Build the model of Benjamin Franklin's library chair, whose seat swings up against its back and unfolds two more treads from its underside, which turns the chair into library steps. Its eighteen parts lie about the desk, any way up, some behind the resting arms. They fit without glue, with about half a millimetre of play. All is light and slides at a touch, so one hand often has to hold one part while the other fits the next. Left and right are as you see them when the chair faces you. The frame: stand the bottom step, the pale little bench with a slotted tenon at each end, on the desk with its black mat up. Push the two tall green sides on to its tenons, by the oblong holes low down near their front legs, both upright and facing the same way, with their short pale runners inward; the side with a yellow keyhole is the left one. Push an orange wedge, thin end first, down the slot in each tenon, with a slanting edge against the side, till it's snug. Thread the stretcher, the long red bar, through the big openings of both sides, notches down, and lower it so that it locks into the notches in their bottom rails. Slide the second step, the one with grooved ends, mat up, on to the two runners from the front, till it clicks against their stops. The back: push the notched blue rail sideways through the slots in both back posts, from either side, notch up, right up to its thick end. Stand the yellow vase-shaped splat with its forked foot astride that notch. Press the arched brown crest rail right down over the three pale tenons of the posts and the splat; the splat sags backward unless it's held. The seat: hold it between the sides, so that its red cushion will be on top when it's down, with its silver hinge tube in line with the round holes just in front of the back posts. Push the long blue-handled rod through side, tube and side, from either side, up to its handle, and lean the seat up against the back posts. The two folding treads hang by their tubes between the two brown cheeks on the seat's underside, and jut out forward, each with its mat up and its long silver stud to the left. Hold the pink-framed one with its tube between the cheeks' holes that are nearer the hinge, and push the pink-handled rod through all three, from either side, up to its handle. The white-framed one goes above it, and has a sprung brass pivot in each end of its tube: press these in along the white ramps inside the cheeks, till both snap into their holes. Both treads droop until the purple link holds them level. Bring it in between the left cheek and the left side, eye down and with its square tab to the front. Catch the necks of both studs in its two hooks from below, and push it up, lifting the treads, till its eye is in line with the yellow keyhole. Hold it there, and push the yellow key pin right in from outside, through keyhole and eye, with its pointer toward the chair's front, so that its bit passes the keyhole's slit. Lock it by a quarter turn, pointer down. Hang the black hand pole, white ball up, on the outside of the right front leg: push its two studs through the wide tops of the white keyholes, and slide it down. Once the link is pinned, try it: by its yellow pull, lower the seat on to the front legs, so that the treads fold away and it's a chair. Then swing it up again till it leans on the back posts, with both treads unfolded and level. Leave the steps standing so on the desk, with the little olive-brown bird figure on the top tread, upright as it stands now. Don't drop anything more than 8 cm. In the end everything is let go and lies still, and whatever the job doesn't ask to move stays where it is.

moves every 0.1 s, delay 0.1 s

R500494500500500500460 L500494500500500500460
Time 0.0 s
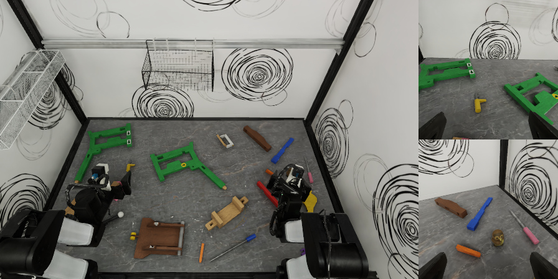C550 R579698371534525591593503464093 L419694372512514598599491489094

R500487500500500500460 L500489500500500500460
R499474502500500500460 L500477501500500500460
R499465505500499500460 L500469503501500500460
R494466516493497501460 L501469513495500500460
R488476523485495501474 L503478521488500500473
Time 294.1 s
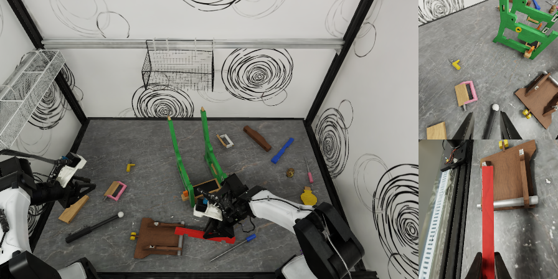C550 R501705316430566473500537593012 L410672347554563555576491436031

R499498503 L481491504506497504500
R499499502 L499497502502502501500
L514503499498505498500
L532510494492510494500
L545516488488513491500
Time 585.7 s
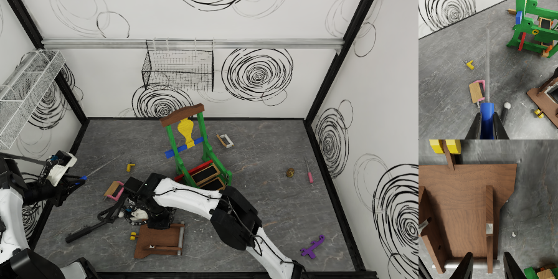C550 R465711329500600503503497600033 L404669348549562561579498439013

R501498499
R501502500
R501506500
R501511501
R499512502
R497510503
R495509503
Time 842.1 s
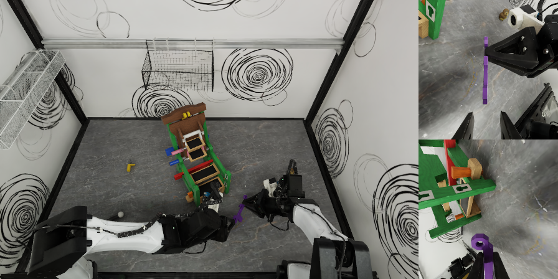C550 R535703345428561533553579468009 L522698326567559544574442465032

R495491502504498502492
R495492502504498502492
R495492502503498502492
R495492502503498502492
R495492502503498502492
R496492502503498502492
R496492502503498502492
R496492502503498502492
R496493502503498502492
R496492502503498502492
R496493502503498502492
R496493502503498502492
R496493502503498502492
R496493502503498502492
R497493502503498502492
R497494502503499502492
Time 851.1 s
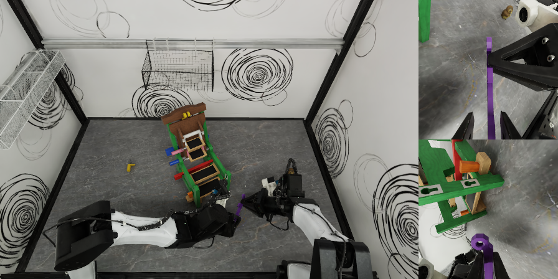C550 R534700345425558531550581470009 L528704332567560543574442465032

R502500504502501498492 L499499500500500500468
R502500504502501498492 L499499500500500500487
R502500504502501498492 L498501500500500501495
R502500504502501498492 L498501499500500501495
R502500504502501498492 L498501499500500501495
R502500504502501498492
R502500504502501498492
R502500504502501498492 L498500500
R502500504502501498492
R502500504502501498492
R503500504502501498492
R503500504502501498492
R503500504502501498492
R502500504
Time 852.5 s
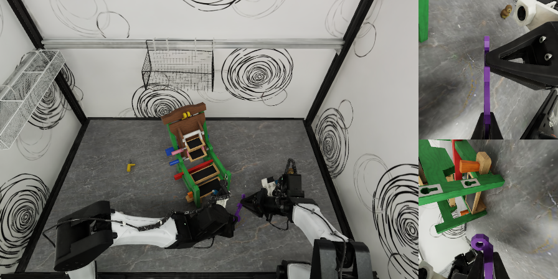C550 R533701345425558531550581471009 L528704331567560543574442465005

R503499504502501498492
R503500504502501498492
R503500504502501498492
R503500504502501498492
R503500504503501498492
R503500504503501498492
R503500503502501498492
R503500503502501498492
R503500503
R503500503502501498492
R503500503502501498492
R503500503502501498492
R502499503
R502500503
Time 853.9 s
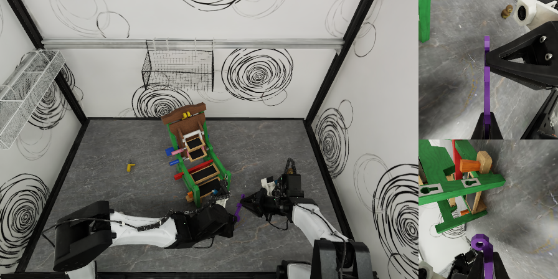C550 R533700345425558531550581471009 L528704331567560543574443465005

R502500502
R502500503
R501500501
R500501499501500500492
hold
R500502498500500500492
R500502498500500500514
R500502498500500500514
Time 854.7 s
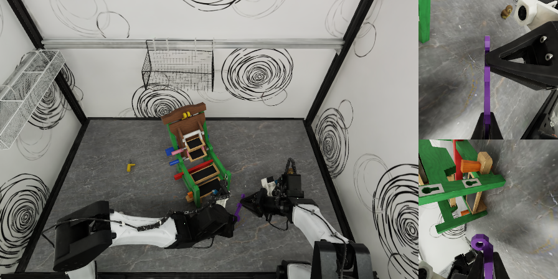C550 R533700345425558532551581471010 L528704331567560543574443465005

R500502498500500500512
R498502495
R498503493497499502500 L502499501
R498503493496499502500 L501499501
R501500493497499502500 L501499501
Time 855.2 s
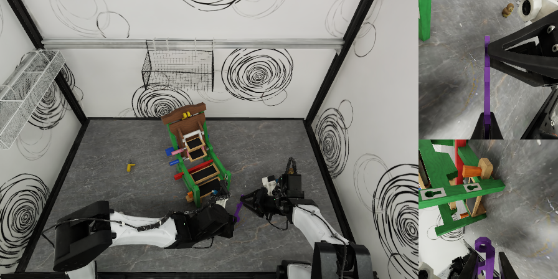C550 R534700346427559534552581473022 L528704331567561543574443465006

R504497491497499502500 L501499501
R508494489496499502500 L502499501
R511490487496498503500 L502498501
R510487487497497503500 L502498500
R508485487497497504500 L502499501
R503487486497496505500 L502498501
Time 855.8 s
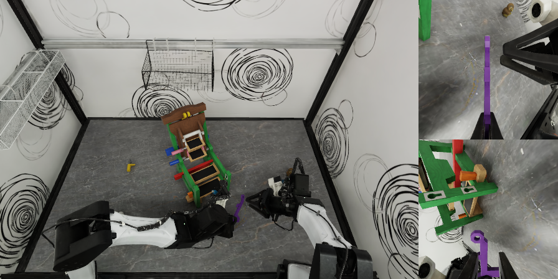C550 R539699345429561535554579471022 L528704331567561543574443465006

R500488487497496505500 L501498501
R497490489497496506500 L502488502
R496491491498497506500 L502477504499500500494
R495492493498498506500 L500459505497500501494
R495492495498498506500 L500441507497500500494
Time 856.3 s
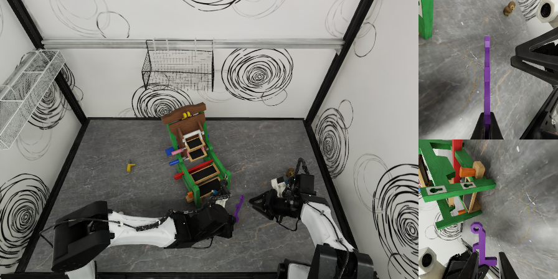C550 R541698343429562534554579471022 L527703330566563542575444465006

R495492495498498506500 L486430515491496498494
R495492495498498506500 L472432521484492499494
R495492495498498506500 L454444525475486499494
R495492496498499506500 L445454525468481498494
R492490498501496503500 L436467517462478497494
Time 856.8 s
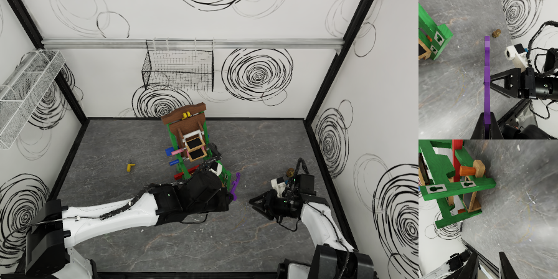C550 R541698342429562533555579472022 L520674339567563540573434481006

R489488499505492499500 L433472510459477495494
R484483503511487494500 L431484500458475494494
R480481505516483489500 L430492493459475494494
R476477507521479485510 L436504486461476494494
R474475509525477482510 L440513483463477494495
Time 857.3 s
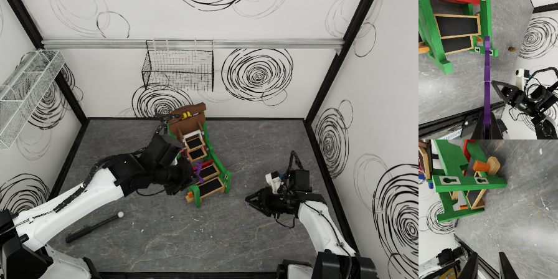C550 R536694343429563532563577488024 L493663347561573531564431535005

R471470510530476481505 L450521480466480495495
R470468510532475480500 L457522479469481496495
R468464508534476481500 L469517481475485496495
R466461507536476482500 L475513483479487495495
R464463504537477484500 L482509486483490496495
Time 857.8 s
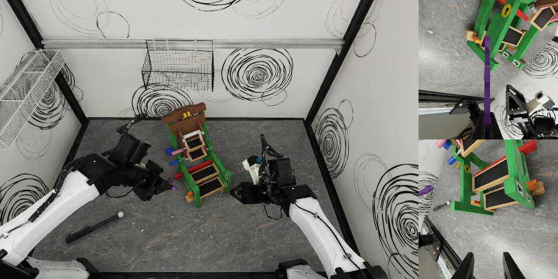C550 R523683345434567535575554538032 L474669342559578521545447572005

R462466503539478485500 L486507489486492497494
R459477503540480487500 L493505492490495498494
R455484503542480489500 L496504494493497499494
R453490499544482493500 L498503495495499499495
R452495494544483495500 L498503497496499500495
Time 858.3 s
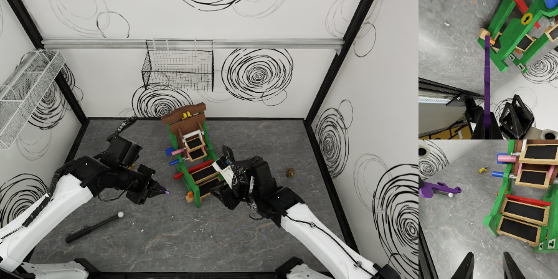C550 R506675343432559544562513578032 L470670339560578517537454580006

R454491488543485498500 L498503497496499500495
R456482486543487502500 L498503498497499500494
R462477484540489505500 L498503498497499500494
R467477482536492507500 L498503498497500500494
R471480491527495507500 L498502498
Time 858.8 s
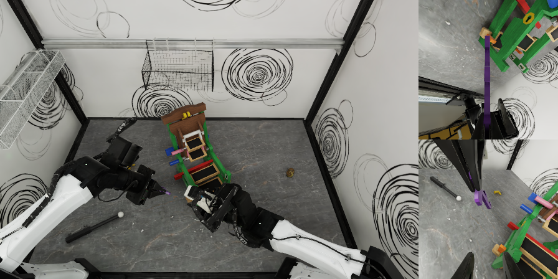C550 R489676334422538550541470586032 L470670339560578517537454581006

R473484499520498507500 L498502498
R478490508512500505500 L498502499
R482496510507500503500 L498502499
R488495506504500503500 L498502499
R491493503503499502500 L498502498
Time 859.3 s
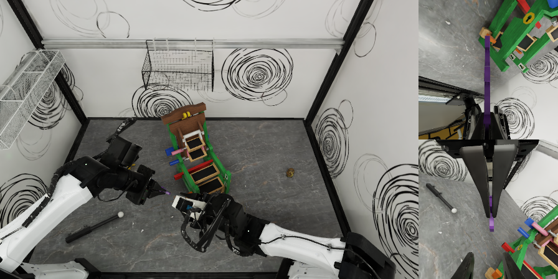C550 R481675333419525553539455580032 L470670339561578517537454581006

R494491501502499503500 L498502498
R494492500 L498502499
R494493500 L499502499
R494494500 L499502499
R495495500
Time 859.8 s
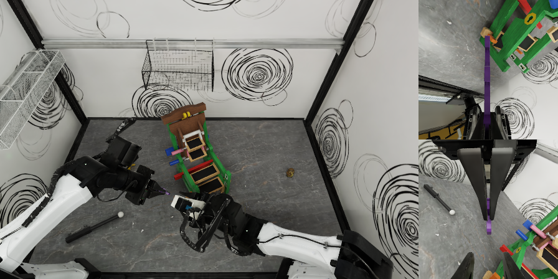C550 R480674334419523554540454579032 L470670338561578516536455582006

R495495500 L499502499
R495495500 L499502499
R495495500
R495495500
R495495500
R495496500
R496497499
R497499498
R498499498
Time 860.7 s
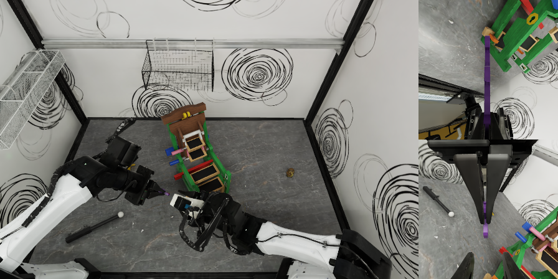C550 R479673334419522554540454579032 L469671338561578515536456582006

R498499498
R498500498
R498500498
R498500498
R498500498
R498500498
R498500499
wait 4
R497501500
R495502501499500499500
R493503502
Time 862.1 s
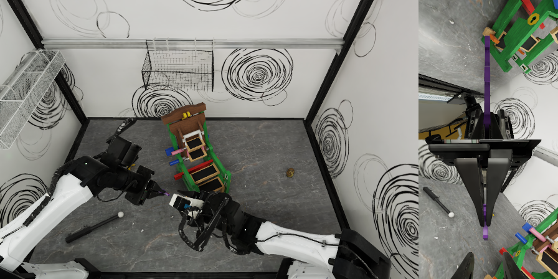C550 R478673334419522554540454579032 L470671338560578515537456582006

R491503503498501499500
R491504504
R491504505
R493503506
R493502506
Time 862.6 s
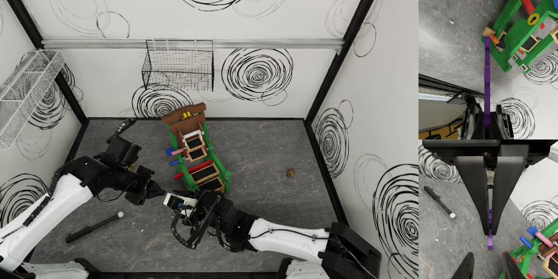C550 R474674335419524553538454580032 L470671338560578515537456582006

R495500505
R495500505
R495500506
R495501505
R496501505
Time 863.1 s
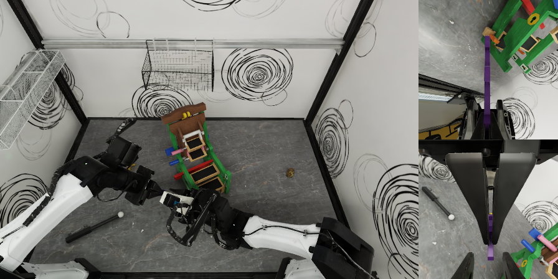C550 R472675337419524553538454580032 L470671338560578515537456582006

R499500504
R500499503
R501499502
R501500502
R501500502
R501500502
R501500502
R501501502
R501500502
R501500502
R501501502
R501501502
R501501502
R501501502
R501501502
R501501502
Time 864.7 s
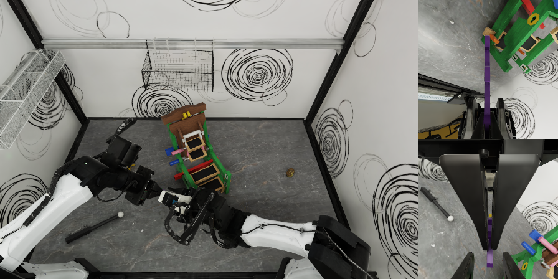C550 R471675338419524553539454580032 L470671338560578515537456582006

hold
R501500501500500500468
R501500501500500500469
R501500500500500500487
hold
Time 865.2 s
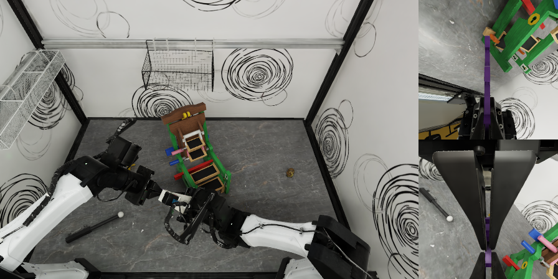C550 R471675338419524554540455580005 L469671338560578515537457582006

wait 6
L500499501500500500514
L500500501500500500512
L500500501500500500510
L500501500
hold
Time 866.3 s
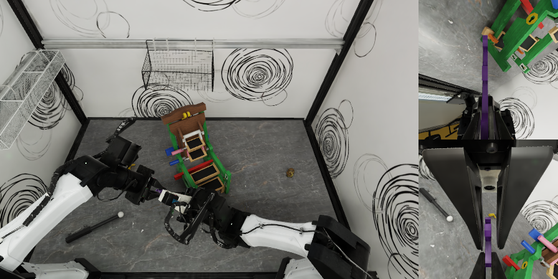C550 R471675338419524554540455580005 L470670338561578515536456582017

hold
L497497499
L493493498
L489488496
L485485493
L485483491
L486483490
R500503499 L488486490
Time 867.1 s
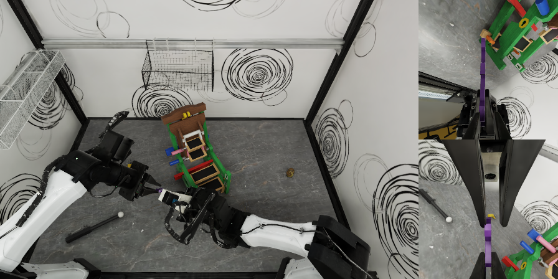C550 R471674338419523554541455580005 L466665339560578516535456582017

R500503499 L490489490
R500503499 L488489480502503501500
R500503499 L486488470505505502500
R500503499 L485499486513507504500
R500502500 L486515506519508508500
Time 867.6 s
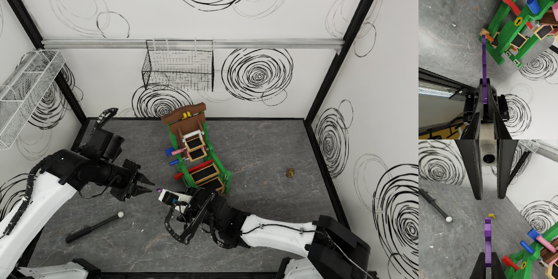C550 R471675338419523554540455580005 L462659336561577519537451579017

R500502500 L488539534524508513522
R500502499 L489550556528508516522
R500502499 L486553569534508519513
R500502499 L483553575538508520500
R500502499 L476552573541508524500
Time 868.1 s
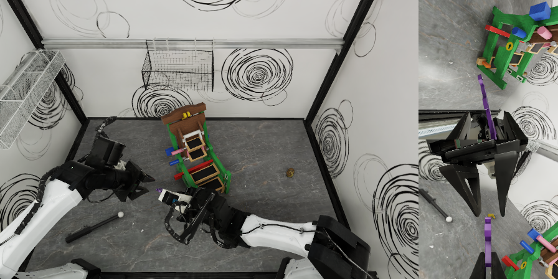C550 R471675338419523554540455580005 L457675348552578534552440560039

R500502499 L471550570543508526500
R502496506497503500496 L465544564543507529500
R503491513493507500496 L461539558542506531500
R508479523489513502496 L460532553540505533500
R512467532486519505496 L460526549538504533500
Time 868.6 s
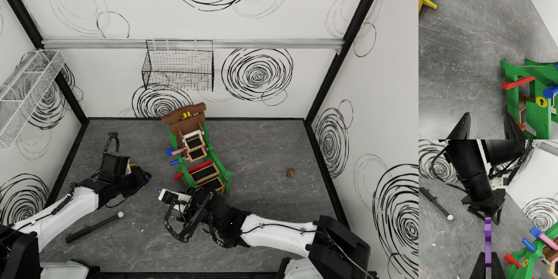C550 R471675339420526554541458581005 L445700368532573560576442529039

R523467539483525506496 L460520543536502534500
R530474541480529506496 L459516537534500534500
R534494539478530506496 L460509528531499533500
R536508537479530506496 L460503521528498532500
R534521531481527505496 L463495513525496529500
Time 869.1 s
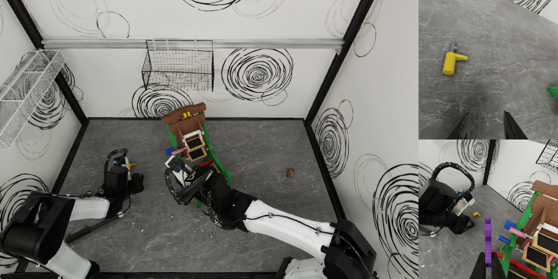C550 R477662352435531569566478572005 L431716379509560579595471511039

R531524529484525505496 L465491508523496526500
R525521525488522506496 L472491510518496521500
R522520523490520505496 L475492513515496516500
R518518519493517504496 L483492516511496511500
R516517516494514502496 L489493517509497506500
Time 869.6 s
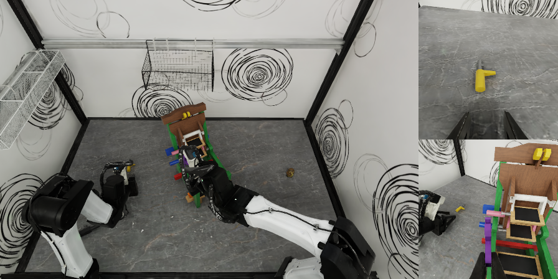C550 R486667360451539578583495555005 L420720383493546588599495510039

R512514511496510501496 L494490514507498504500
R509512508497507499496 L495491508506498502500
R507511506498505498496 L496494501504498502500
R506511506498504497496 L496497499503498501500
R506511506498504497496 L496498499
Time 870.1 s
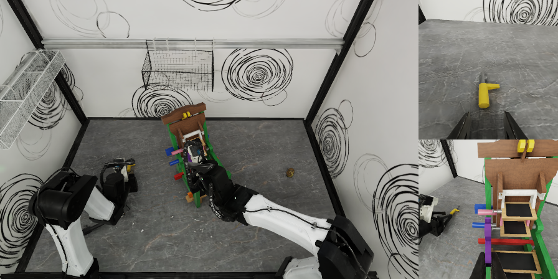C550 R488668362455540580587500549005 L419718387492541591599498510039

R506511505499504497496 L496499498
R505511506499504497496 L496499498
R505510506499503497496 L496499498
R505510505499503497496 L496499498
R505510505499503497496 L496499498
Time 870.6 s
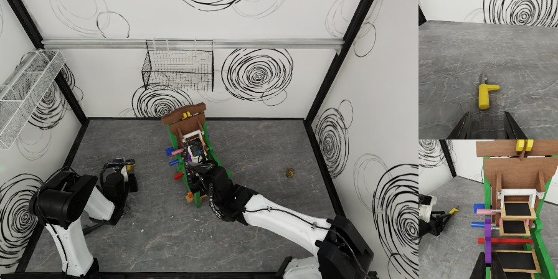C550 R488668362456540580588500548005 L419718387491540591599498510039

R505510505499503497496 L496500498
R505510505499503497496 L496500498
R505510505499503497496 L497500497
R504509504499503498496 L497500497
R503507503 L497500497
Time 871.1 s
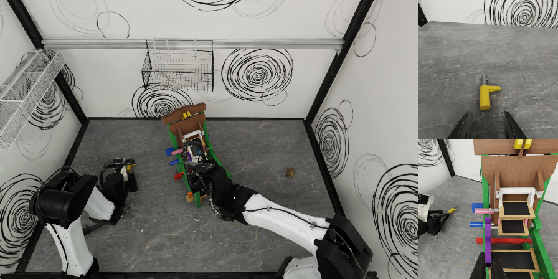C550 R489670363458541581588499547005 L419718387491539591599498511039

R502504501 L497500497
L497500497
L497500497
L498501497
L498502497
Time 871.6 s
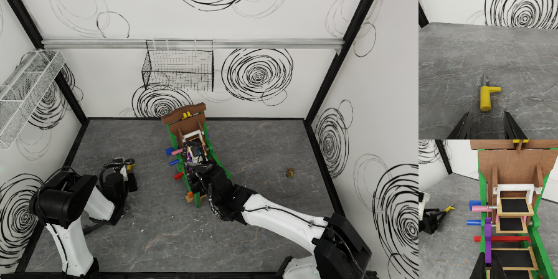C550 R490671363459542581589498546005 L418717387490539592599498511039

L499502497
L500502498
L500503498
L500503498
L500503498
L500504501499499500500
L500506503499498500500
L500507508499496500500
L500504513501495500500
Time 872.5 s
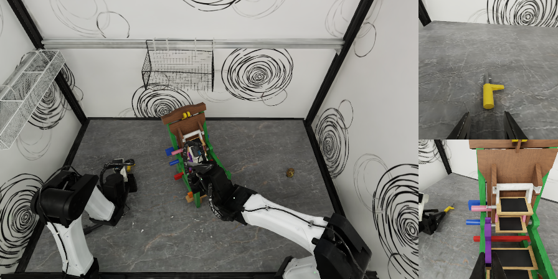C550 R490671363459542581589498546005 L417719387488540591599499513039

L501501516502496499500
L501502514501497499500
L502501511
L502501511
L502503510
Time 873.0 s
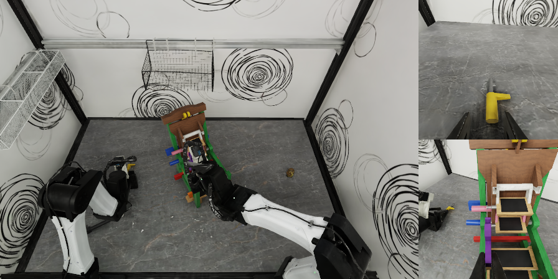C550 R490671363459542581589498546005 L416720391484539591598500517039

L503504509
L503504508
L502503507
L502502506
L502502504
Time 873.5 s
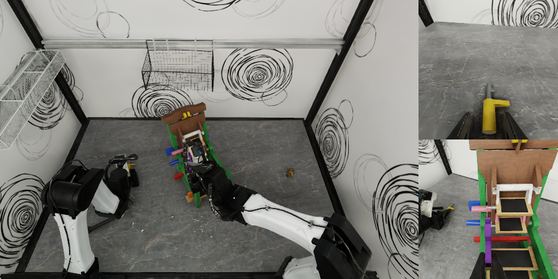C550 R490671363459542581589498546005 L416721394484538591598500517039

L502502503
L502502503
L502502503
L502502503
L502502503
L502502502
L502503502
L501503500
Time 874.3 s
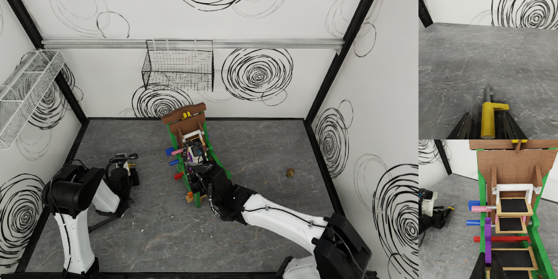C550 R490671363459542581589498546005 L417721395484538591598500517039

L501503500
L501502500
L501502500
L501502500
L501502500
L501502500
hold
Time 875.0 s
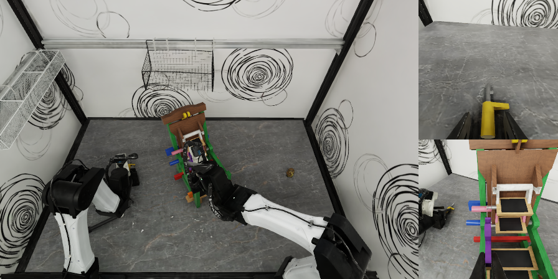C550 R490671363459542581589498546005 L417721395484539591598500518039

hold
hold
hold
L501500500500500499460
L501500500500500499460
L501499500500500500482
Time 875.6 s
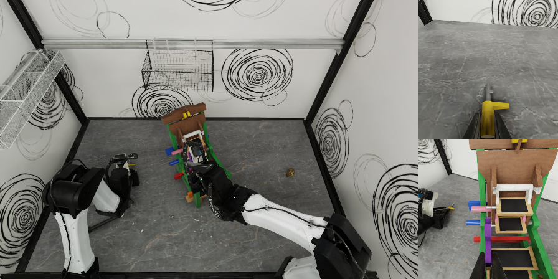C550 R490671363459542581589498546005 L417722395484539591598499518015

L501500500500500500487
L501499500500500500487
L501499500500501500487
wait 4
L501489500
L501480500
L507472489499507500490
L513466478500514500490
L524472463499524500490
